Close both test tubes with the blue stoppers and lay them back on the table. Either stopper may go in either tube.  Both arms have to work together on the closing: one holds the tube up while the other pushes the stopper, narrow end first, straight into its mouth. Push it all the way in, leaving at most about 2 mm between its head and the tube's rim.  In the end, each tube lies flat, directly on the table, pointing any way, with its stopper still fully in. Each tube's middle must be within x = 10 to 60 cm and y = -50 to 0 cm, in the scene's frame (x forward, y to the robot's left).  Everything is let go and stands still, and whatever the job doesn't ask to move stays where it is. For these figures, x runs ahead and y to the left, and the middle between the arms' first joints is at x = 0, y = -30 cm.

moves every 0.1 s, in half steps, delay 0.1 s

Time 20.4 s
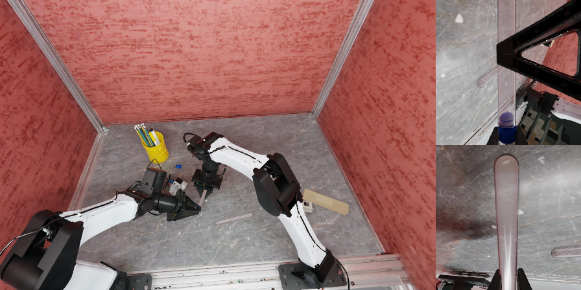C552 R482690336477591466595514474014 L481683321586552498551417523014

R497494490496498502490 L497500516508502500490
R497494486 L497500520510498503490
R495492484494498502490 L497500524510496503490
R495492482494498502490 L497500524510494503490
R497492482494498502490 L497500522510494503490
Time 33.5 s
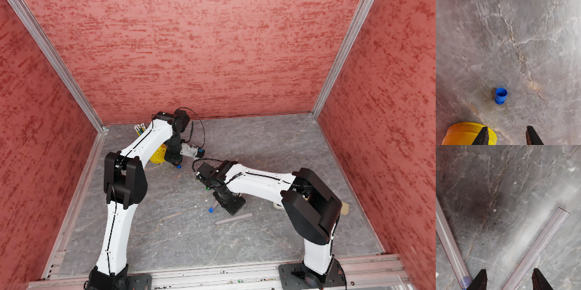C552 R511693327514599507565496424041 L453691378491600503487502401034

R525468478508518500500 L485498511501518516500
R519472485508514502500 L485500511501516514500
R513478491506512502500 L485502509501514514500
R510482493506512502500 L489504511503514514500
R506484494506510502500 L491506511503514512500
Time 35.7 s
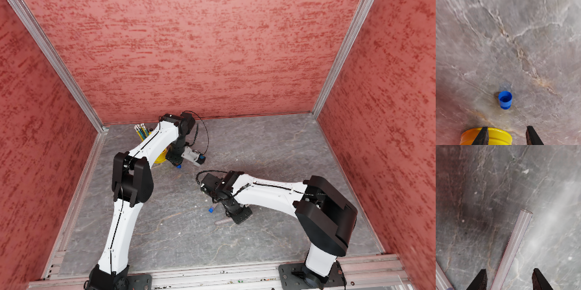C552 R516693322517598511554500416041 L452694380481598504472499404034

R500496498 L492494507504500504500
R500496500 L492492507504500504500
R500496500 L492492507504500504500
R500496500 L492494507504500504500
R500496500 L492494507504500504500
R500496500 L492492507504500504500
R500496500 L492492507504500504500
R498496500 L492492507504500504500
R496496500 L492492507504500504500
R496496500 L492492507504500504500
R496498500 L494494508
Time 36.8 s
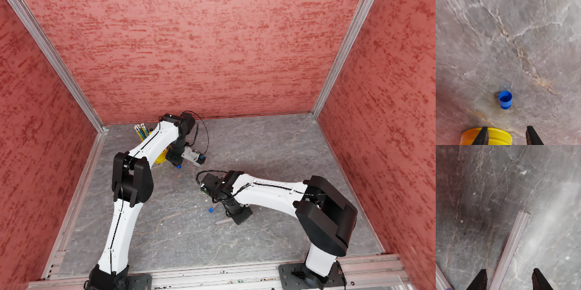C552 R517693322518598511554499416041 L452694380481598504472499404034

L494494506
R496498500 L496494506
R496498500 L498496504
R496498500 L498496504
R496498500 L498496502
R496498500 L498496502
R496508500 L506506498
R496520500 L516516495
R496534500500502502500 L520530493502500502500
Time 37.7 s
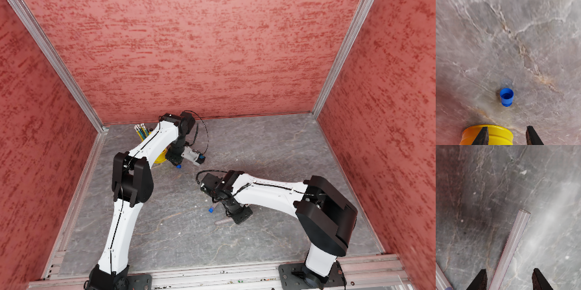C552 R516693322517598511555500416041 L452695380480598505471499404034

R496544500 L521538491
R500546498 L514534495
R500548498 L506528500
R502546498 L502526504
R502546496 L500526502
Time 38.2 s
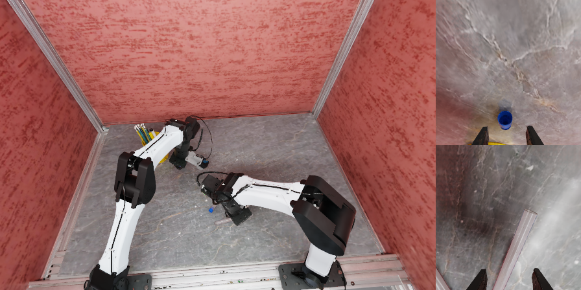C552 R515697322516598512555501416041 L455700379480598505470499405034

R504544496 L500524502
R504542496 L498526502
R504542496 L498526500
R504542494 L498526500
R504536494496502496500 L498522498
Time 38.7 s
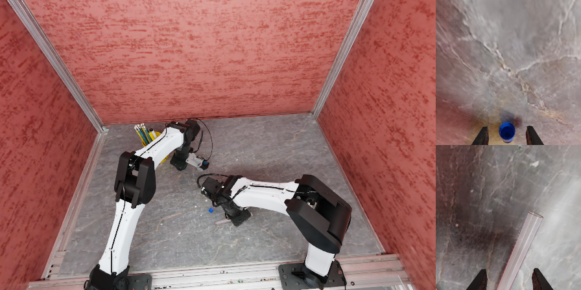C552 R515701323516598512555502416041 L455703379480598507470500405034

R506530494496502496500 L498518498
R506526494496502496500 L496516496
R506524494 L496514498
R506524494 L496514496
R506524494 L496514496
R506524494 L496514496
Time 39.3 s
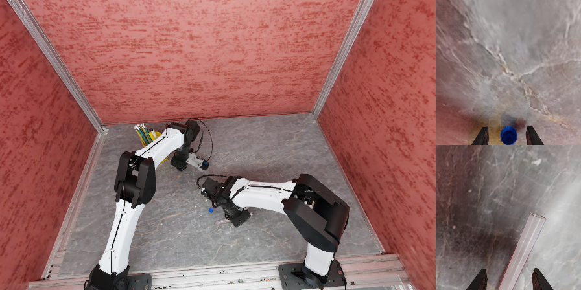C552 R515701323516598512555501416041 L455703379480598507470501405034

R506520494 L496514496
R504512496 L496514496
R502504498 L496512496
L496510496
L496510496
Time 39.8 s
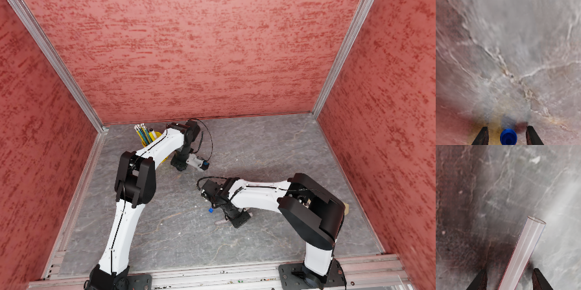C552 R516704322517598511555499416041 L455704379480598506471500404034

L498508496
L498506498
hold
hold
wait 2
R500500500500500500478 L500502500500500500484
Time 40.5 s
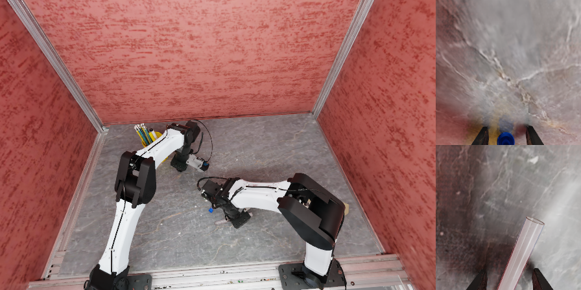C552 R516704322518598510554499416041 L455704379480598506471500404034

R500500500500500500478 L500500500500500500484
R500502500500500500468 L500500500500500500472
R500502500500500500480 L502502502500500500480
R500502500500500500487 L502502502500500498487
R500502500500500500487 L502502502500500498487
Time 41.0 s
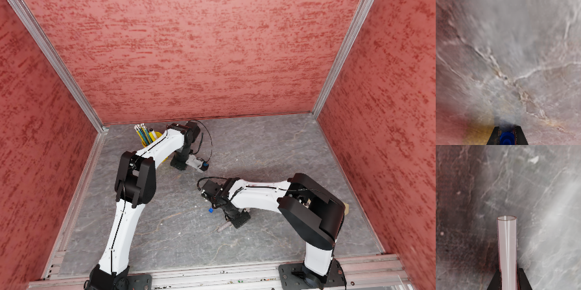C552 R516704322517598510554499416014 L454704379479598506471499404014

R498488500506494500487 L510486497502492494487
R496474498514490501490 L517468491503486490490
R492464498526482504490 L538452476503474482490
R486454497538474506490 L556438461503466476490
R484456507536480508490 L556438461503472476490
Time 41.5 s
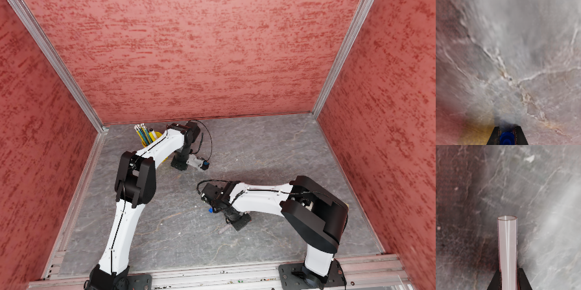C552 R516702319516597519561506421014 L457704376482598503483500402014

R479458515535482510490 L565428456503472476490
R477462517537482510490 L569422456505468476490
R479464511538482508490 L567422454503466476490
R471460508539480510490 L573422446503466476490
R467458510541482513490 L578424443501466478490
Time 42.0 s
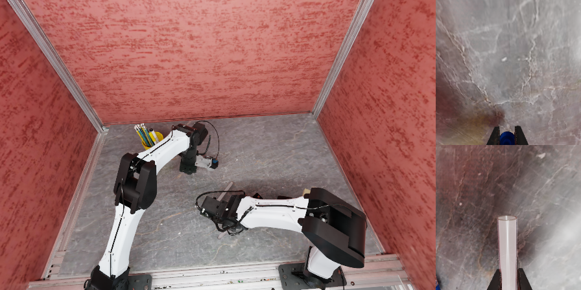C552 R513699318509593535568519429014 L468698368490599502498501400014

R467458510541482515490 L576428443501468478490
R467460508541484517490 L578430441499468478490
R465458510543486517490 L576432439497466478490
R463460508543486519490 L574432440497466478490
R459458508543488521490 L576434439495466480490
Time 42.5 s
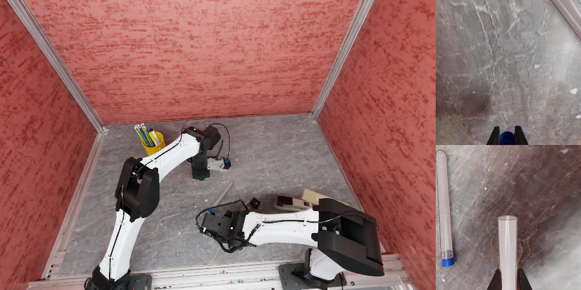C552 R509696315499584554575536445014 L483693356499600498518498402014

R459458508543488523490 L576434437495466480490
R457456507543490525490 L576434439495468480490
R458456505542490527490 L576432439495466480490
R456456505542492529490 L576430439493464480490
R456454505542492531490 L574430440493464480490
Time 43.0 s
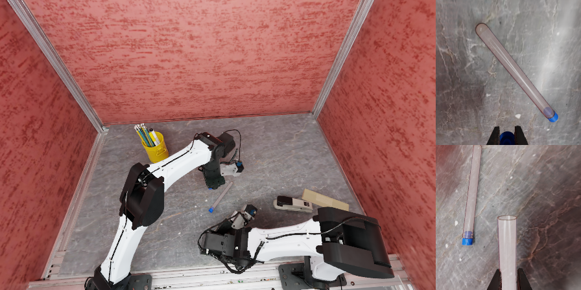C552 R504695313486572568576551461014 L497690344505600492535491407014

R458454505542494533490 L572430444491464479490
R462456506538494532490 L565430452491466479490
R463456508536496530490 L559430460493468480490
R465458508532496528490 L548434467495472480490
R467460508530498526490 L540438470495476482490
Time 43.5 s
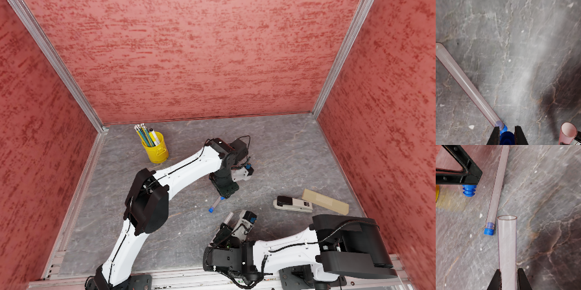C552 R500693312474557578570567474014 L506688334511598486551483416014

R474466506527498522490 L536440476495478482490
R478468505525498520490 L531442480495480484490
R482470505523498519490 L529444482497484484490
R482470505521500517490 L527444486499486484490
R484472505519500515490 L525446484499488484490
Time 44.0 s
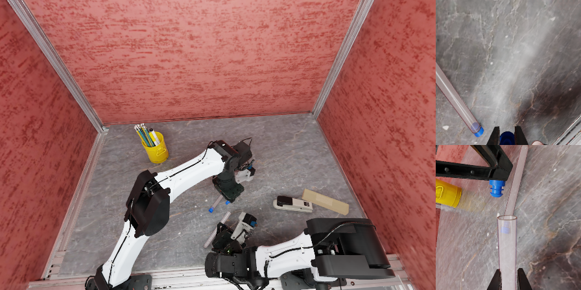C552 R499692312468548582565574482014 L509687331514597483559478423014

R486470505519500515490 L521448483499490484490
R490472505517500515490 L519448483501492484490
R490474505515500511490 L517450487501494486490
R488474505511500511490 L516450493503498486490
R488476503509502509490 L514450497505500486490
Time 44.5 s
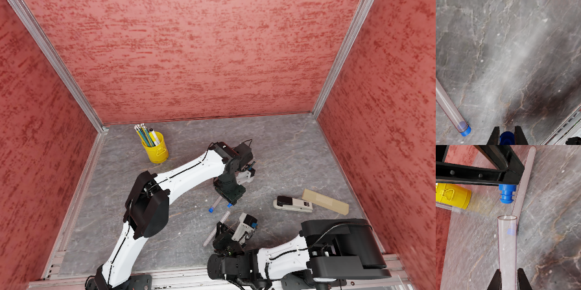C552 R498691312465543584561578486014 L510687329516597480563475427014

R492478503508502506490 L514450499505500486490
R494480504508502504490 L514450499507500486490
R494480504508502504490 L514450499507500486490
R494480502508502504490 L512452499507502486490
R494480502508502504490 L512452499507502486490
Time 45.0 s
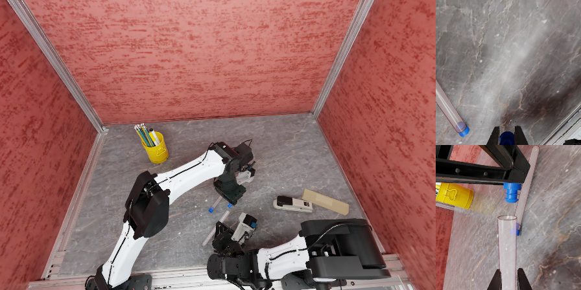C552 R498690312465542584561578486014 L510687329516597481564475427014

R494480504508502504490 L512452499505502486490
R494482504508502504490 L512450499505502486490
R494480502508502504490 L512450499507502486490
R494480502508502504490 L512450499507502486490
R494482502508502504490 L512450499507502486490
R494482502508502504490 L512450499507502488490
R500500500500500500490 L500500500500500500490
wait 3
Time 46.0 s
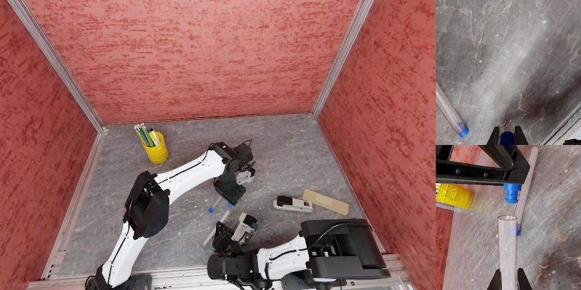C552 R498691312465542584561578486014 L510687329516597480564474428014

R498496500 L502496500
R498496500
R498496500 L500500500
R498496500
R498496500
R498496500 L502494502
R498496500 L504494502
R498496500 L502494502
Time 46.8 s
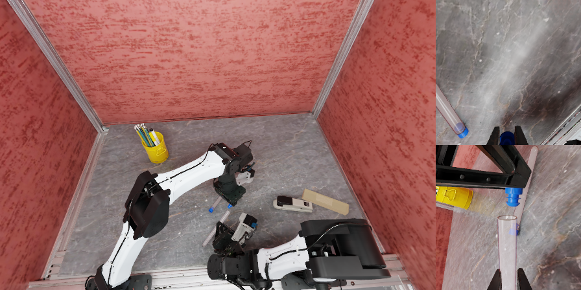C552 R498691312465542584561578486014 L510688329516597480564474428014

R498496500 L502494502
L502494500
L502494500
L502494500
L502494500
L502494500
L502494500
L500494500
L500494500
L500494500
L500494500
R500500500 L500494500
L500494500
L500494500
L500494500
L500494500
L500496500
L500496500
L502494500
L502494502
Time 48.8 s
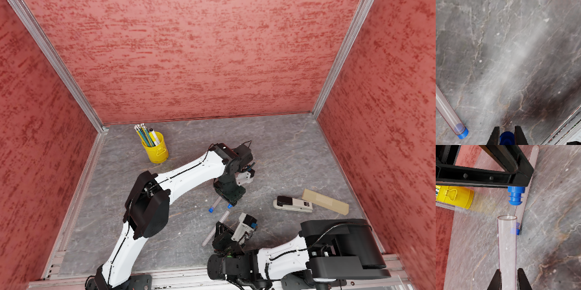C552 R498691312465542584561578486014 L510688328516597480564474428014

R504502500 L502494502
R504502500 L502494502
L502494502
L502494502
L502494502
L502494502
L502494502
L510484499500498498490
L514478495500496496490
L516474495500494496490
L517476491500494496490
L517474489500494496490
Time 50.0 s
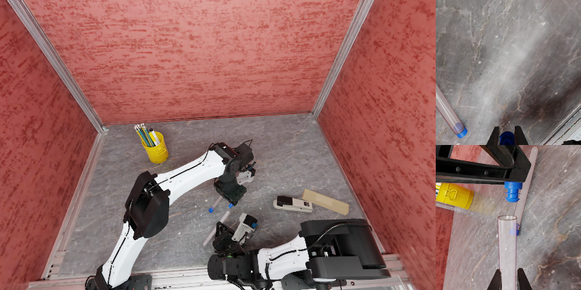C552 R498691312465542584561578486014 L511686328517597481565474429014

L515474489500494496490
L511478491500496494490
L506480492500496494490
L501486490500496494490
L495496486498496496490
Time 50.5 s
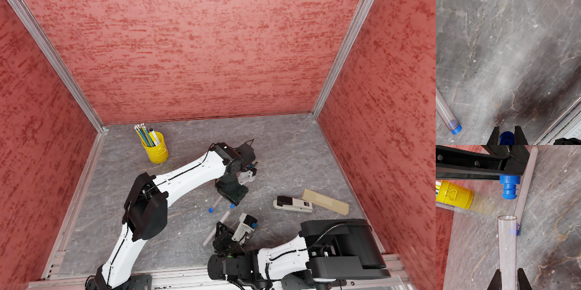C552 R498691312465542584561578486014 L512684327519597482567474430014

L497502486
L502500492
L506498496
L506496496
L504496494
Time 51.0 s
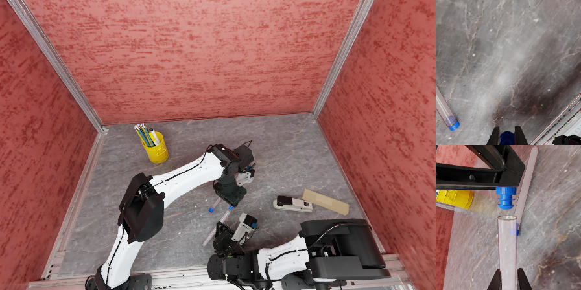C552 R498691312465542584561578486014 L511684326519596482567474431014

L504496494
L504496494
L504496494
L504496494
L504496494
L502498494
L502498496
L502498496
L502498498
